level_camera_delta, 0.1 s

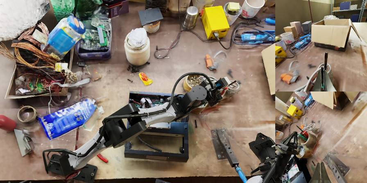R 414 785 146, 20 64 74, 66 48 -59, 0. L 350 865 367, 87 10 48, 47 7 -88, 3. Camera 1019, 0 93 36, 100 0 0

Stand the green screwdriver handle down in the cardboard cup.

R500500500500500500500 L493526501499500504497
